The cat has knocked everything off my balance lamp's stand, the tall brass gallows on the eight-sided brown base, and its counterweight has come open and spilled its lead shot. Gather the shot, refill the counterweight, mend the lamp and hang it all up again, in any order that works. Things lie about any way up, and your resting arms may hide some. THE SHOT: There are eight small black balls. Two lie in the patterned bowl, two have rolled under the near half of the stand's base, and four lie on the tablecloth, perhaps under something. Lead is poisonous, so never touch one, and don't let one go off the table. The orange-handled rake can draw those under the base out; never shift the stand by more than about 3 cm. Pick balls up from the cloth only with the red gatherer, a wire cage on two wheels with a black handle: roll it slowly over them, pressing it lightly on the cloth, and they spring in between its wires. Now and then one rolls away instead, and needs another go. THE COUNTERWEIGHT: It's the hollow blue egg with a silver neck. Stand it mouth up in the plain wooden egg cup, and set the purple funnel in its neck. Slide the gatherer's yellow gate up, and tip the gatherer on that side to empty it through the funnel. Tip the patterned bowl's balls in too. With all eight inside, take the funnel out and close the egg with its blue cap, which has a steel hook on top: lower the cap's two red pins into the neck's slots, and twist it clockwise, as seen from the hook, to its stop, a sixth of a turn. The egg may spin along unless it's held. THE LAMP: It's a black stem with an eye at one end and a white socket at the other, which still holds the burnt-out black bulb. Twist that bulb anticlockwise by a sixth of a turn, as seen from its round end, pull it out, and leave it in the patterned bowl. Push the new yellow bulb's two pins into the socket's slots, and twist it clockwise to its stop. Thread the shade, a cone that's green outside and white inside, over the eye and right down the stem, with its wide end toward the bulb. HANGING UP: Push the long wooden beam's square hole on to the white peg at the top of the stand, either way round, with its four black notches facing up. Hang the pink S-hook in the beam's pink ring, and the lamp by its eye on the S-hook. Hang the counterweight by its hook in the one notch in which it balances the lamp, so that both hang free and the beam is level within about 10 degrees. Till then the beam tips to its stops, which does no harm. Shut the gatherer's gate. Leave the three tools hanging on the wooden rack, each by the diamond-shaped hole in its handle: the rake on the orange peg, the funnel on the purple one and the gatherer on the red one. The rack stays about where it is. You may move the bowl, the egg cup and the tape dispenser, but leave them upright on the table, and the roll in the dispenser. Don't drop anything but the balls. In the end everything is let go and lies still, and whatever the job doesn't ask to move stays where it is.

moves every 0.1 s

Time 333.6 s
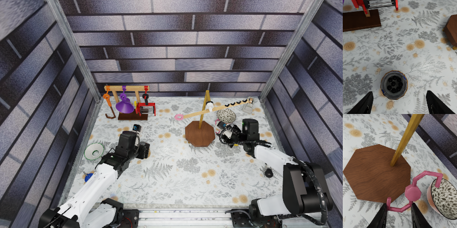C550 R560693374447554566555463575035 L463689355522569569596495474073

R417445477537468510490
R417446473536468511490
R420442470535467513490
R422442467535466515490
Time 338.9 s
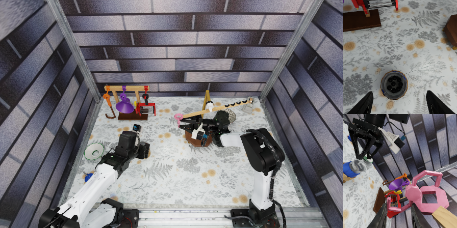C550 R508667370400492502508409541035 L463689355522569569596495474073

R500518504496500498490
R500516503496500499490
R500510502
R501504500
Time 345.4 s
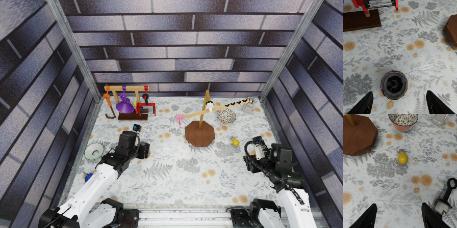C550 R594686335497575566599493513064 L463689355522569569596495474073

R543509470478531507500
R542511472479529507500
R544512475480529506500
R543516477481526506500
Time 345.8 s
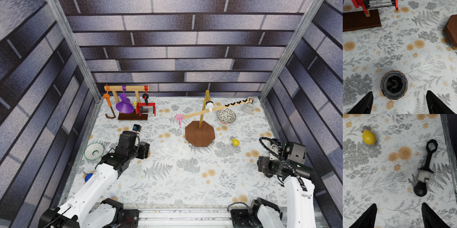C550 R609691327510588546598500479064 L463689355522569569596495474073

R541520479482524506500
R534523485486518505500
R527524490490513503500
R516520498496507501500
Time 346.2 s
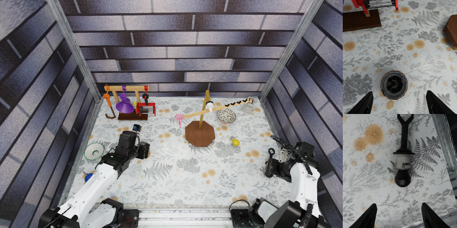C550 R619699322511596527592501460064 L463689355522569569596495474073

R509520502499503500500
R503515502
R502509501
R502503501
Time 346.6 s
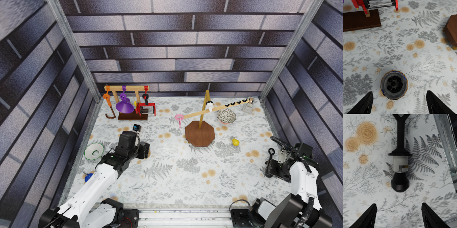C550 R621703322511596526591501459064 L463689355522569569596495474073

R501502500
R500502499
R500502498
R500502498
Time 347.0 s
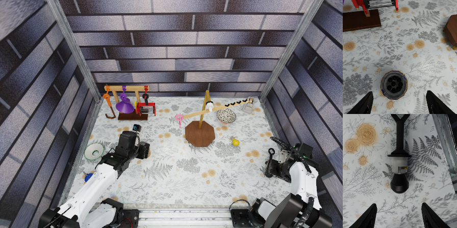C550 R621703322511596526591501458064 L463689355522569569596495474073

hold
hold
hold
hold
R502509505501501499500
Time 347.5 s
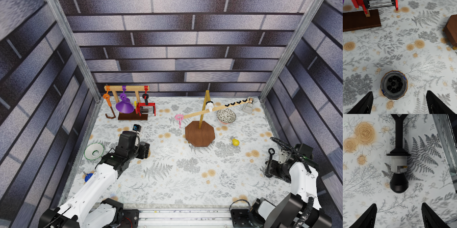C550 R621704322511596526591501458064 L463689355522569569596495474073

R504518511503501499500
R505529513
R505534515502501500500
R505529513501500500500
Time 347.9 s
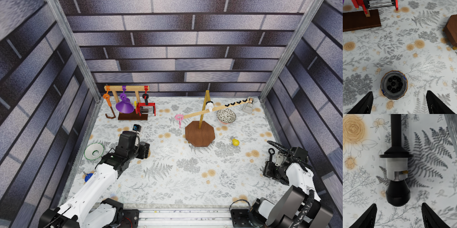C550 R622713323510596525590502456064 L463689355522569569596495474073

R503522511500500500500
R503510510
R501505507
R500502505
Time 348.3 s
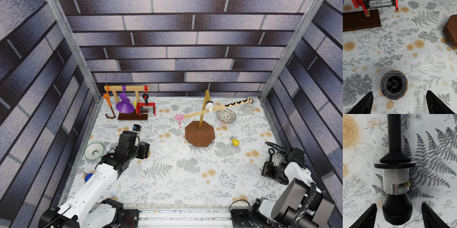C550 R623717325511596526589502455064 L463689355522569569596495474073

R499503503
R498503502499499500494
R497504501499498500494
R497503501499499501491
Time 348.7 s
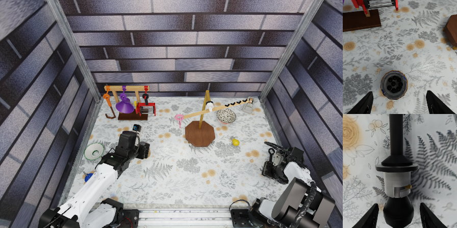C550 R622718325511596526590502456058 L463689355522569569596495474073

R499502500499499501495
R500501501500500500492
R500500501500500500494
R501498502501500499460
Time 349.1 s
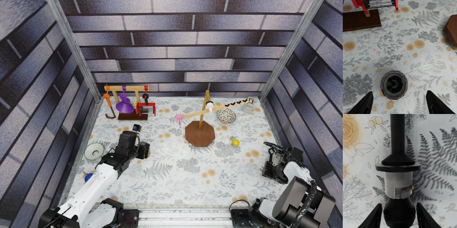C550 R622718325510596525590502456044 L463689355522569569596495474073

R502498501501500499460
R502498501501500499463
R502498501501500499463
R502498501501500499463
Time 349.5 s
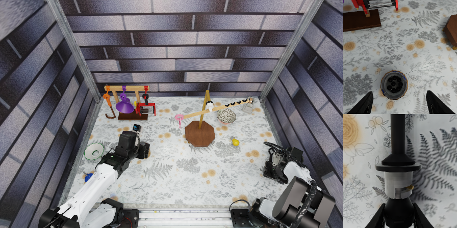C550 R622718325510596525590502456038 L463689355522569569596495474073

R502498501
R502498501
R501498501
R501498501
R501498501
R501498501
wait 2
R499485498500500501490 L512498503503508502500
R497472496499500501490 L524496506507517504500
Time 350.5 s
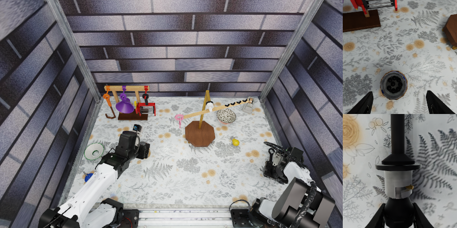C550 R622716325511596525590501456038 L464689355523569569596497472073

R493462496498498505490 L540494507512527506500
R489460497498496508490 L550492507517533507500
R471465494495492520490 L556492505521537508496
R454469491493490532490 L557495504522538508500
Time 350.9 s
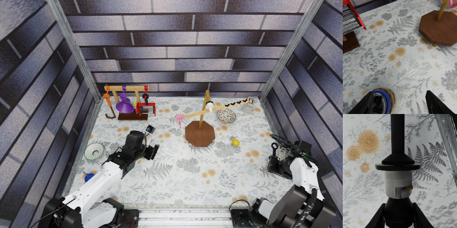C550 R620703326505596526591507459038 L478688356540561568583508444071

R437473496494488540490 L556497503524537508492
R426477500495487544490 L555496501526537507495
R415484503496487546490 L554496498528536506493
R409486505495488547490 L553495497530536505495
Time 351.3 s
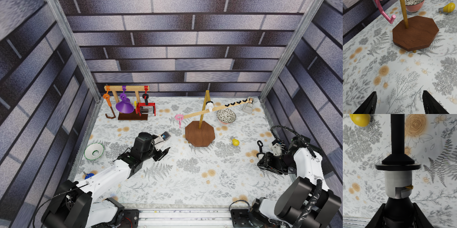C550 R603698328468592521588537470038 L494689356559552562557528423062

R407487505494489547490 L551495495531535504492
R408487504493490547490 L550494493532535503495
R412485504492491546490 L550490493535534502493
R416485503491491545490 L550487493536533501495
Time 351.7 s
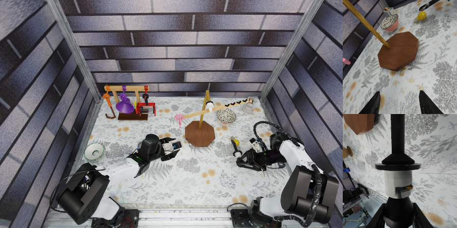C550 R577697331433574508571567480038 L509692355575541552529551419052

R430482506492493540490 L549488492537532500493
R442480509494495536490 L548488491538531499495
R459482509495497528490 L549487493539531498494
R470485508495498521490 L550486493539530497500
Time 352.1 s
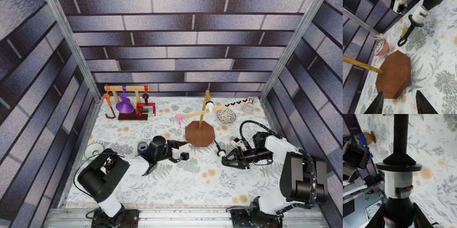C550 R561696332415553497552583481038 L522694353588529538504574433044

R482487507497500515490 L550489494539529496500
R488487506499501511490 L550494494538528496500
R492489504499502509490 L546500496530523496500
R493490502498501508490 L542503497523519496500
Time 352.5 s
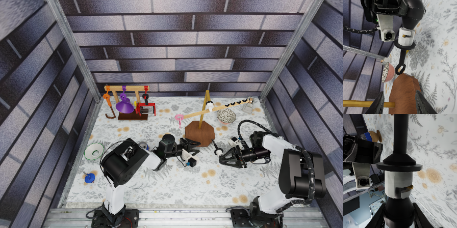C550 R559695333413548497548586482038 L537696353596518523493591459043

R494491501497501507490 L534499497516513496500
R494491501497501507490 L528496498510508497500
R495492500497501506490 L517496497506505498500
R496494499498500504490 L509498498503503499500
